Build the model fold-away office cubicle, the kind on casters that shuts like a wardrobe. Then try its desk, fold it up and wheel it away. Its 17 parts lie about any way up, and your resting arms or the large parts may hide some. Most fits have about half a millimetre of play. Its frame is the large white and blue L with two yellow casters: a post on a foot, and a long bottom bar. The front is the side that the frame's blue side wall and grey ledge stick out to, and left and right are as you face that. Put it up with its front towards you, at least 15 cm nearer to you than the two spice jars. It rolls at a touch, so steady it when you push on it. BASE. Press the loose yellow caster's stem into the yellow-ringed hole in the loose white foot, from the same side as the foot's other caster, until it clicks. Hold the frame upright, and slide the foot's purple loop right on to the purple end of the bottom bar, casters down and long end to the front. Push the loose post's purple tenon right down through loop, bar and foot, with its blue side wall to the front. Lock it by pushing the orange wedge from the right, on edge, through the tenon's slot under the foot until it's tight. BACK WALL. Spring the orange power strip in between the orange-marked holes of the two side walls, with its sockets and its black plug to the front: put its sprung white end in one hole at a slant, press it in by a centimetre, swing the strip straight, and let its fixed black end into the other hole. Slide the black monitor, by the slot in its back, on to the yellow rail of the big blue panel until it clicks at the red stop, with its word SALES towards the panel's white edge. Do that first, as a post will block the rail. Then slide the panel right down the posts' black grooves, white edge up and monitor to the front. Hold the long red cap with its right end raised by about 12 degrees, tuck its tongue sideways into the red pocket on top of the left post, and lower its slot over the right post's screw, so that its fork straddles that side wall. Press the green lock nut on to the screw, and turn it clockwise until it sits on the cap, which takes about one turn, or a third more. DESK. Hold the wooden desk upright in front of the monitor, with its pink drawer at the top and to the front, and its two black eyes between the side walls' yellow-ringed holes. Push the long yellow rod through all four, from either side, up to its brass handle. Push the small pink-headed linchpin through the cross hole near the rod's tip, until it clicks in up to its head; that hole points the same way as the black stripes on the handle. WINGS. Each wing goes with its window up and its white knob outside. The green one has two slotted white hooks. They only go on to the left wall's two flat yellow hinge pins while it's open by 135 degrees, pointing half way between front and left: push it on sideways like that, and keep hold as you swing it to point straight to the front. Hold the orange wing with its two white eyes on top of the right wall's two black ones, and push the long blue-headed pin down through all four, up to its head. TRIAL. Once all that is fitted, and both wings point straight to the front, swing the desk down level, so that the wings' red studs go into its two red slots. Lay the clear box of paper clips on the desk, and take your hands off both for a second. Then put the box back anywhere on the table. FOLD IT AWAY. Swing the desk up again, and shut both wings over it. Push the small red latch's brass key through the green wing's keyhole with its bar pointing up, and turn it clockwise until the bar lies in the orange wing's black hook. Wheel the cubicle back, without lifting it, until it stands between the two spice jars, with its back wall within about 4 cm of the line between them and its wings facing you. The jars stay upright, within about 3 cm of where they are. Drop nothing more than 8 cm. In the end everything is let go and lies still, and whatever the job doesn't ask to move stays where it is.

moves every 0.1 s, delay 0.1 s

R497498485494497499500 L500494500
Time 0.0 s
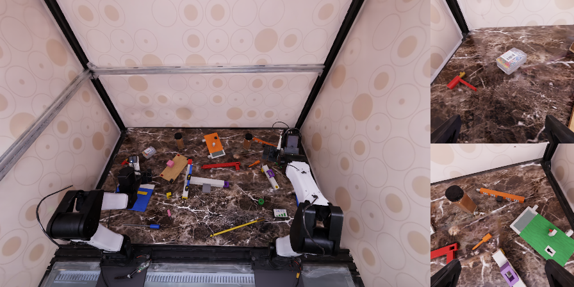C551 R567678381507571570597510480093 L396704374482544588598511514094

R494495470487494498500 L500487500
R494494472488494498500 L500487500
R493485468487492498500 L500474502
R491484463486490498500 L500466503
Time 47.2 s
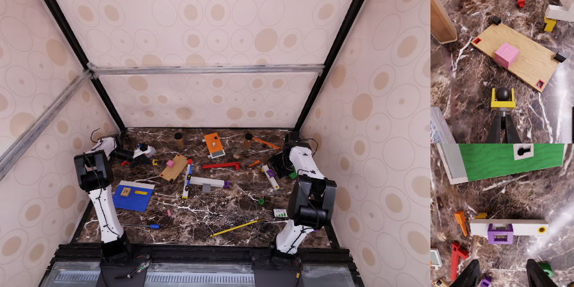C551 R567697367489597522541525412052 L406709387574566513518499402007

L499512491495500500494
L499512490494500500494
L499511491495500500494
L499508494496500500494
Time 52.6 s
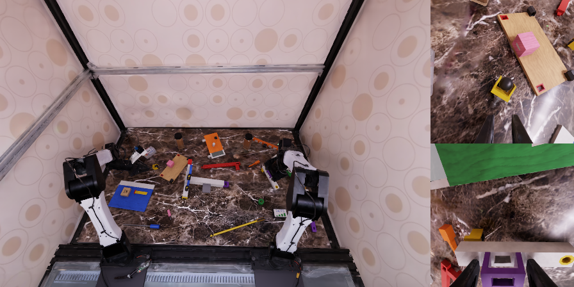C551 R566711371489597522541525412052 L403713380565569532564473429022

L501482517497473501500
L501482517497473501500
L501482516497472501500
L501481517497472501500
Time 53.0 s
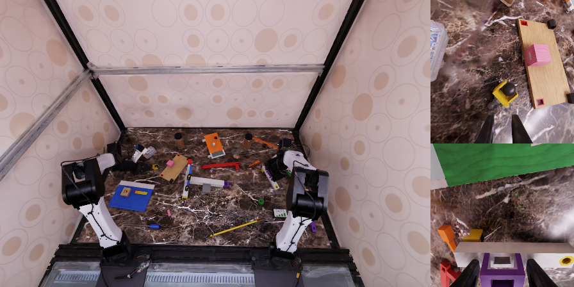C551 R566711371489597522541525412052 L404713381555573540580466451022

L500481516497472501500
L500481516497472502500
L499482515497472501500
L500481514497472501500
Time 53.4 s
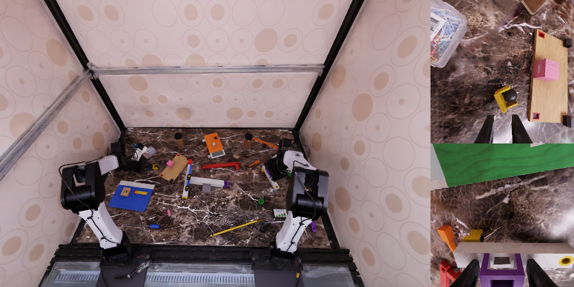C551 R566711371489597522541525412052 L406712382544578545590463477022

L499481514497471501500
L499481513497471502500
L499481513498471502500
L499482512497471501500
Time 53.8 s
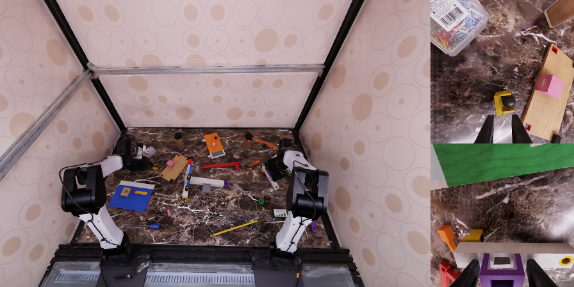C551 R566711371489597522541525412052 L407711383531583547593463504022

L498482511497471501500
L498481511497471501500
L498478512497471501500
L499475513498471502500
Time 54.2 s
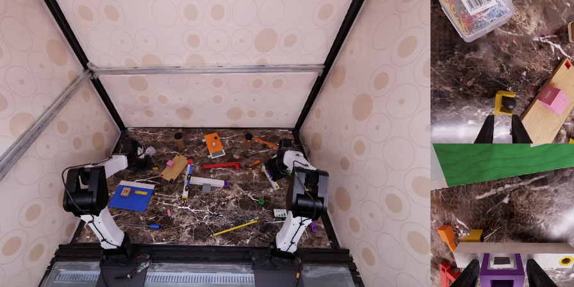C551 R566711371489597522541525412052 L409711383519588544588465532022

L499476512498471502500
L499480509496471501500
L499483508495471501500
L498486507494470501500
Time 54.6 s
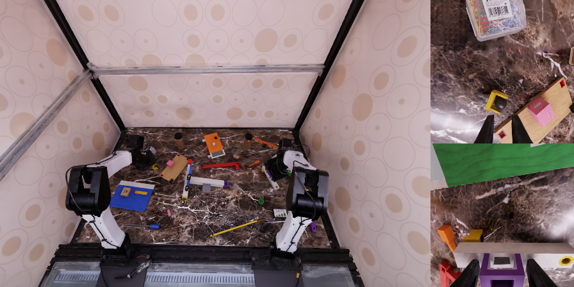C551 R566711371489597522541525412052 L410707385508590543577467555022

L499491504493471501500
L499493502492471501500
L500493501491471501500
L500492502491471502500
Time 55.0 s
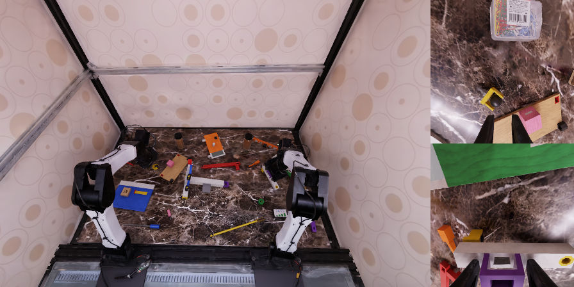C551 R566711371489597522541525412052 L411705386498594535559473576022

L500492500491471502500
L500492498491471502500
L500493496491471502500
L500493495490471502500
